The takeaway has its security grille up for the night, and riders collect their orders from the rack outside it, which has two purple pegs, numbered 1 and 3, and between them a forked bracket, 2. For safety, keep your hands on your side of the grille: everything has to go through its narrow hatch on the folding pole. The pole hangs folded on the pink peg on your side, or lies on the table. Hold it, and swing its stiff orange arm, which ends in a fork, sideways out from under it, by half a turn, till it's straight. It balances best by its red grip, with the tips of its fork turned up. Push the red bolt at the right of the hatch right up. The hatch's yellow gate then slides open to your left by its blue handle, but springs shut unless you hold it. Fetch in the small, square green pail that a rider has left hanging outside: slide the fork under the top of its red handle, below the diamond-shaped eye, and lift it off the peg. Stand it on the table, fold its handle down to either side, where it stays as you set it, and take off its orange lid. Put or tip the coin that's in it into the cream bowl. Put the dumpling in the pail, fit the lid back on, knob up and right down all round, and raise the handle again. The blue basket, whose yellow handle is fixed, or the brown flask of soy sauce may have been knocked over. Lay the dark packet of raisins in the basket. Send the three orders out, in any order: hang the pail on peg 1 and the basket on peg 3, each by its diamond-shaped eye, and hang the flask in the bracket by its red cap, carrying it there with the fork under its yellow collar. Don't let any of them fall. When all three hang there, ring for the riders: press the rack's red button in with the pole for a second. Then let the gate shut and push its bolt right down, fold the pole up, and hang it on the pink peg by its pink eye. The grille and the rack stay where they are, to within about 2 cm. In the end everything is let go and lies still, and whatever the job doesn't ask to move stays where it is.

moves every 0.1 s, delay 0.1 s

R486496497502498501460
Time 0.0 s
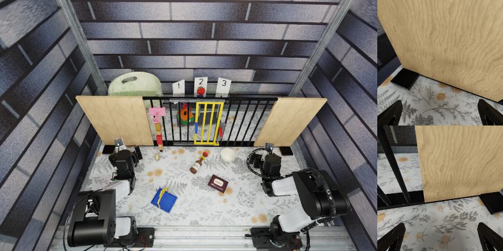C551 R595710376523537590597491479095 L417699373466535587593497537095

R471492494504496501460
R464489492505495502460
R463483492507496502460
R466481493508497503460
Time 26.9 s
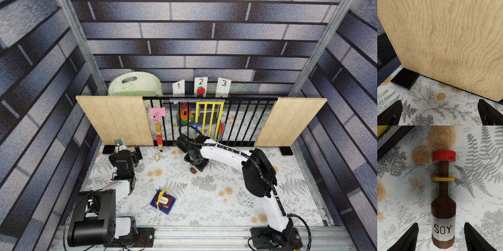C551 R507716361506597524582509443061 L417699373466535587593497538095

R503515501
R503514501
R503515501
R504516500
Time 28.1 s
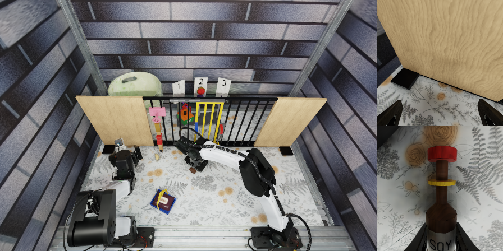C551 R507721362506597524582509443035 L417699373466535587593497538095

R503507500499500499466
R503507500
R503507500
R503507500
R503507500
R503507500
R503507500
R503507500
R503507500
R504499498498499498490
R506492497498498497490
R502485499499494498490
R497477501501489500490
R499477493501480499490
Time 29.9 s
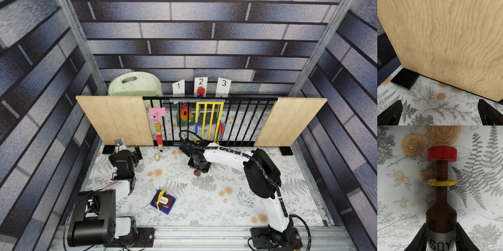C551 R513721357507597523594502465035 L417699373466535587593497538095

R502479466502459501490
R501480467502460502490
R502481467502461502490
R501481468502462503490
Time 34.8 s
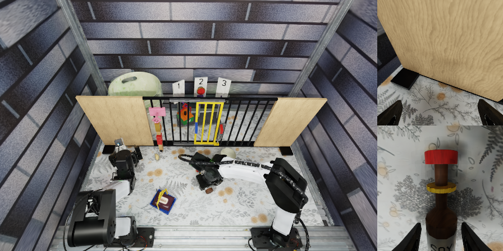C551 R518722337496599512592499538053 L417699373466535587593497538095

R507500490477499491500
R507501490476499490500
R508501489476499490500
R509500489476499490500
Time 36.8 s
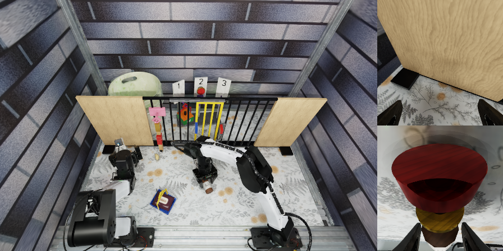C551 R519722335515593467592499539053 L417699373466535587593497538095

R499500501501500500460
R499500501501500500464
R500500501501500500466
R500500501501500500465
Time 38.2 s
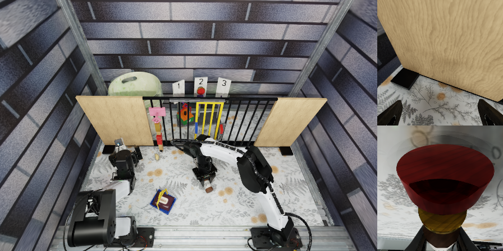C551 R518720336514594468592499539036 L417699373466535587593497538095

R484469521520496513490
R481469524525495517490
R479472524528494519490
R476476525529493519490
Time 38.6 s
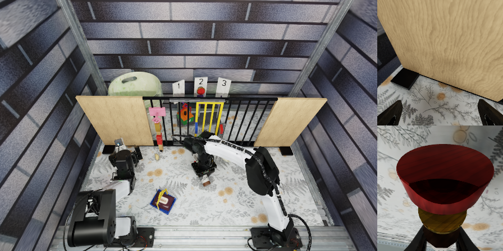C551 R515714341505599484591502541036 L417699373466535587593497538095

R473478527530492520490
R470477530531492521490
R469474532532492522490
R467471533534492524490
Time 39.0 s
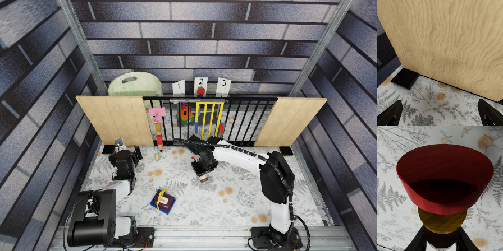C551 R511711346489599509587505549036 L417699373466535587593497538095

R465470534535492525490
R465470534535493525490
R463469535536493526490
R465472533535493525490
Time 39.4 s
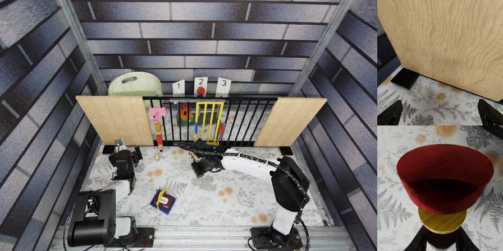C551 R507710351473592530583506555036 L417699373466535587593497538095

R467473530535493525490
R469474529534493525490
R470473528534493525490
R470472528534493525490
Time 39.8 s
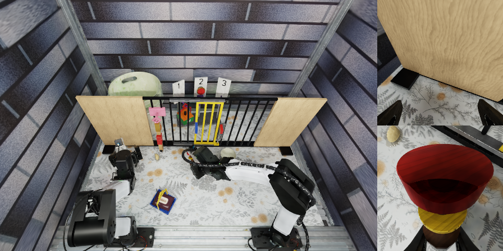C551 R503715356457576548577504563036 L417699373466535587593497538095

R470473528534494525490
R471480529533494523490
R475486528531495522490
R481484521524496517490
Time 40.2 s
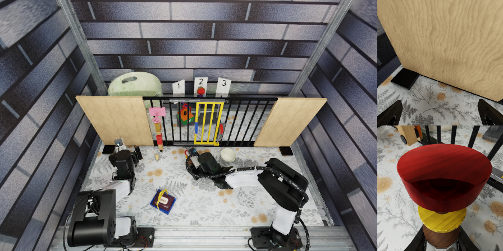C551 R497715361443557560573501568036 L417699373466535587593497538095

R490484513516498512490
R495484507510499508490
R497484504508499506490
R497484504507499506490
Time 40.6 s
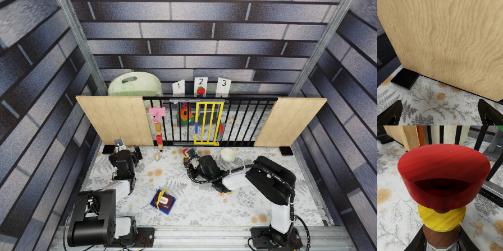C551 R494716364438545564572499570036 L417699373466535587593497538095

R497484504506499506490
R496485504505499506490
R496487504504500505490
R497490502503500504490
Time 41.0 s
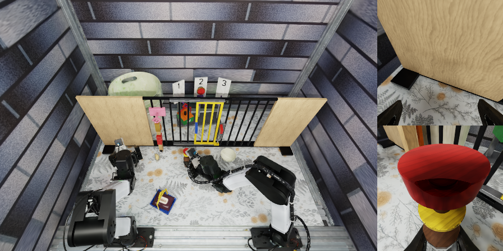C551 R494714365437541566572498570036 L417699373466535587593497538095

R498495500502500502490
R499498500
hold
hold
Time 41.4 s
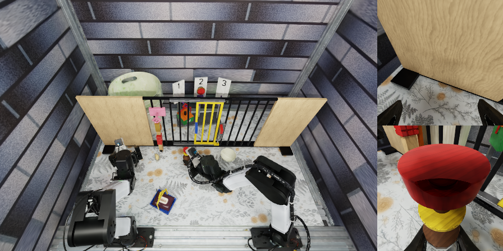C551 R493711366436537567572498570036 L417699373466535587593497538095

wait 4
R500506500500500500490
R500509500
R500510500501499501490
R500507500
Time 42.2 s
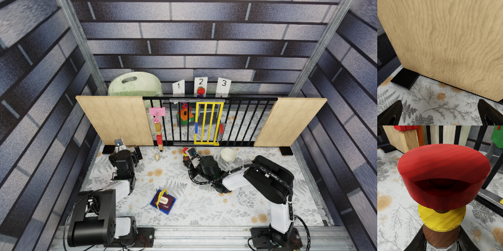C551 R493714366436538567571498570036 L417699373466535587593497538095

R499504500
R499503500
R500505500
R500505499
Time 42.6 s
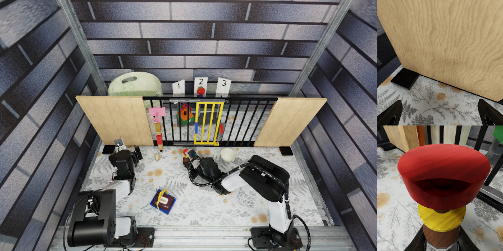C551 R493716366435537567571498570036 L417699373466535587593497538095

R501505499
R501505499
R501505499
R502505499
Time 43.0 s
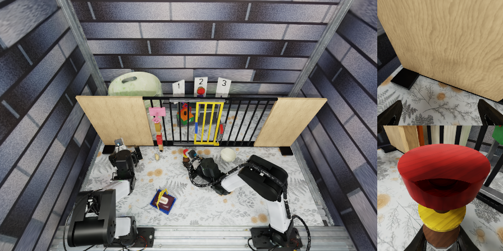C551 R493716366435535567571498570036 L417699373466535587593497538095

R502505499
R502505499
R501505499
R501505499
R501505499
R501505499
R501505499
R501505499
R501505498
R501504499
R501504499
R501504499
R501504499
R501504499
R501504499
R501504499
R501504499
R501504499
R501504499
R501504499
R501504499
R501502499499500499533 L519493494501503502465
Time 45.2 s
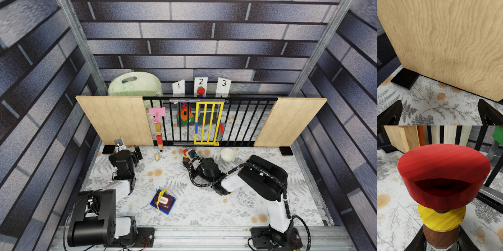C551 R493716366434535567571498570036 L417699373466535587593497538095

R501501499499500499533 L538486488503507504465
R501500499499500499529 L555476484505511505481
R497488502502500503500 L558473482507512505500
R494477505505500506500 L557475483506511505500
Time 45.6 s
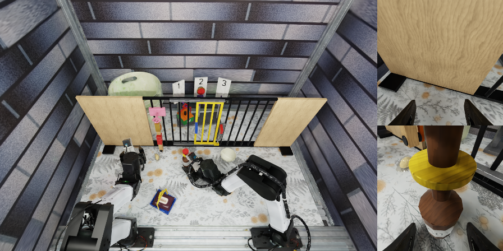C551 R495722364437544564571497571067 L431692371476528593596497526061

R492473507506500508500 L557479483505512505500
R501467499506501507500 L558482483504513505500
R511463490505501507500 L560479484505514505500
R522461482503502505500 L538485490503508504500
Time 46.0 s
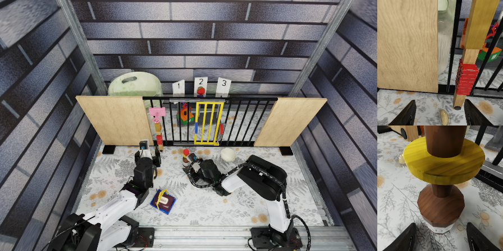C551 R497723363438545564570497571067 L454684366494520598600498506061

R527460481501503503500 L515488497502502503500
R535461488498507501500 L497491501502497502500
R545464493496511499500 L495493502501497502500
R555467498494514498500 L496494502
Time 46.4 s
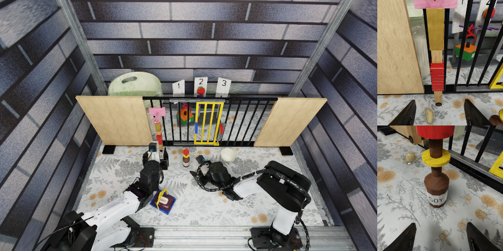C551 R506715356439547564571497570067 L462682364500518598600500500061

R563469501493517497500 L497494501
R564471501492517497500 L498494501
R564473499491517496500 L498495501
R563474497490516496500 L499497501
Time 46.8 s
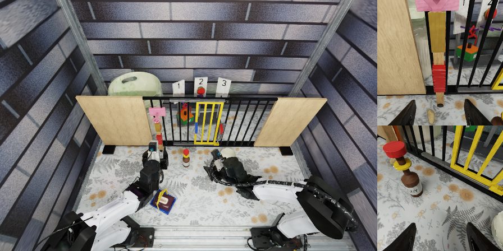C551 R527703356452553570582499558067 L461681364499517598600501501061

R563475496490516496500
R561471497491515497500
R557465499492514498500
R556462499493513499500
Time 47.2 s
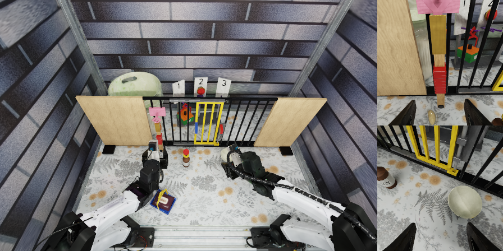C551 R546697356466561571590498544067 L461681364499517598600502501061

R554462498494512499500
R554463497494511498500
R554463496494511497500
R554460498495511497500
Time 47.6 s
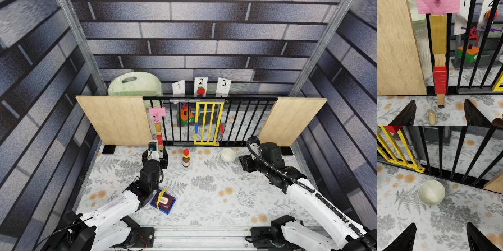C551 R568687358482569570597499525067 L461681364498517598600502501061

R555458499497512498500
R556456502499512498500
R556457505499513498500
R535469504500507498500
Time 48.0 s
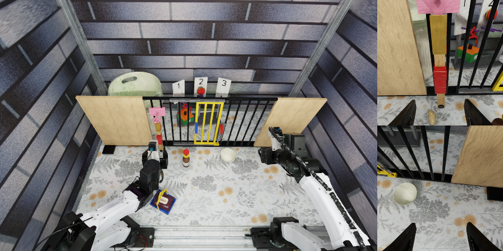C551 R586677359495572569600498509067 L461681364498517598600502501061

R514479501
R498487498503498500500
R497487499504498500500
R498485502505499500500
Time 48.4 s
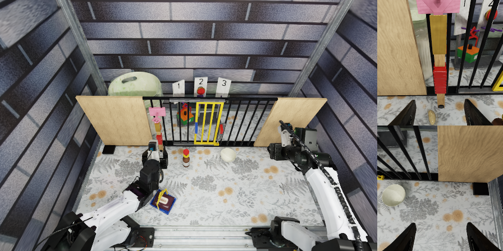C551 R593674359499575566600497504067 L461681364498517598600502501061

R498484503506499500500
R499484503506499500500
R499485502505500500500
R499488503504500499500
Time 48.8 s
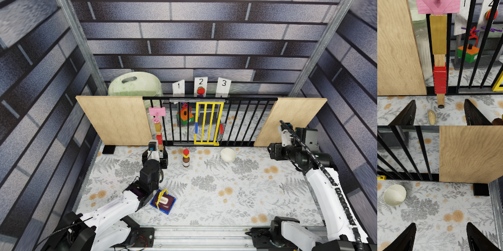C551 R592672359499574568600497505067 L461681364498517598600502501061

R500494502
hold
hold
hold
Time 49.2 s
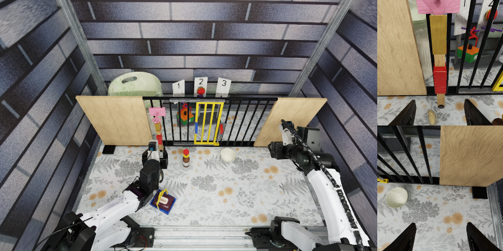C551 R592670359498572570600497505067 L461681364498517598600502501061

hold
hold
hold
hold
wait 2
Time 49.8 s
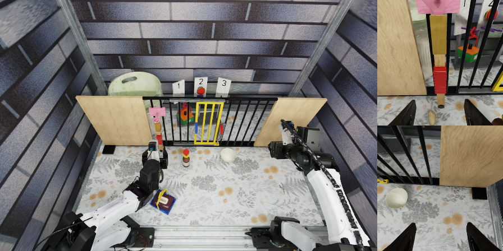C551 R592670360499571570600496505067 L461681364498517598600502501061

L502500512501501499500
R500502500 L503499524502502498500
R500502500 L504499523502502498500
L505499522502503498500
R500502500 L505498519503503498500
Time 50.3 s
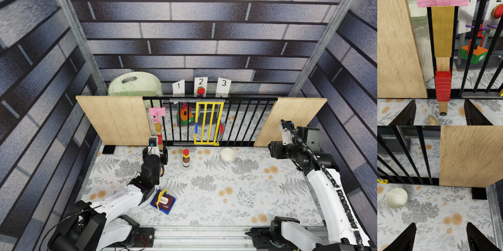C551 R592670360499571570600496505067 L460683370497519598600501503061

L502501521502501499500
L502501514
L503499511
L503498510
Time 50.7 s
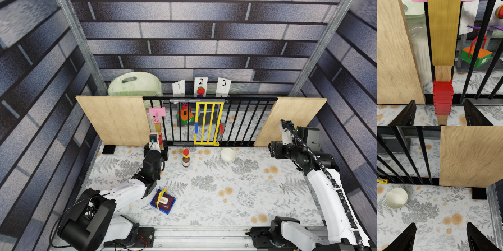C551 R592670360499571570600496505067 L460684376497519598600500503061

L503500511
L502501509
L502501508
L502500508500502501500
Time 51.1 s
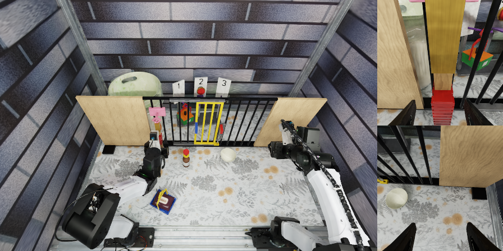C551 R592670360499571570600496505067 L460684379497518598600499503061

L502501509
L503502508
L503504505
L503504502
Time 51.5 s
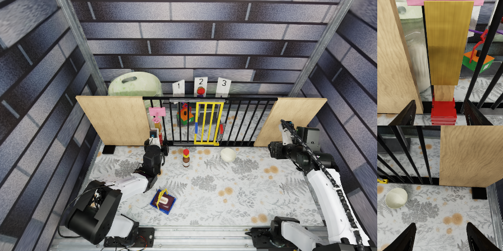C551 R592670360499572570600496505067 L460683381497518598600499503061

L502502501
L501501501
L501501501
L502502500
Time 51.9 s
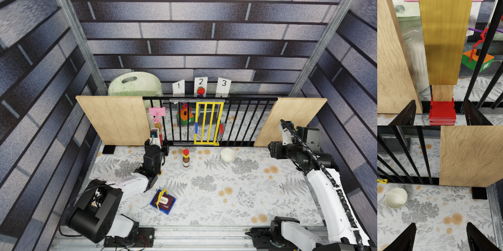C551 R592670360499572570600497505067 L460684382498518598600499502061

L502501500
hold
hold
L501501500500500500460
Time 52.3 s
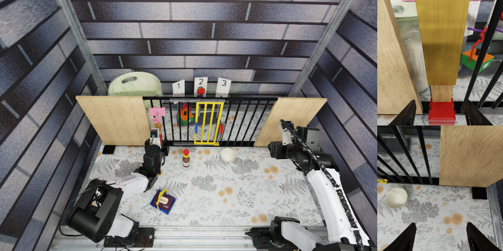C551 R592670360499572570600497505067 L460684382498518598600500502061

L501501500500500500460
L501501500500500500460
L500501499500500500477
L500501499500500500478
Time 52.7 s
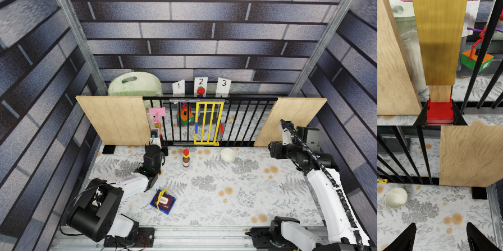C551 R592670360499572570600497505067 L461684382499518598600500501023

L500501499500499500478
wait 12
L499497500
L499493500
L499493500
L499493500
L499494500
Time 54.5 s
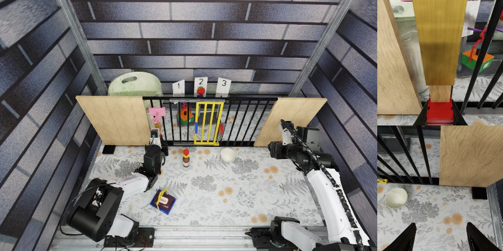C551 R592670360499572570600497505067 L461684382498518598600500502023

L499494500
L499494496
L499495493
L499496489500500500490
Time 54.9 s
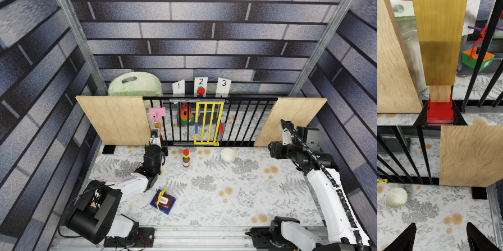C551 R592670360499572570600497505067 L460684381498519598600501502023

L499496487
L500496486
L500495488
L500494489502500498490
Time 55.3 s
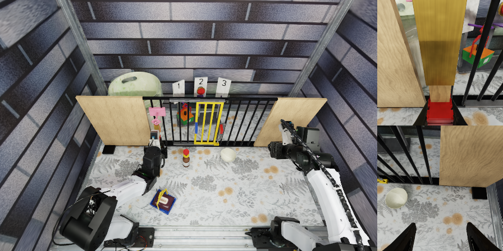C551 R592670360499572570600497505067 L460684378497521598600503502023

L499494488502499498490
L500497483502500499490
L500501478501500500490
L502505474498503504490
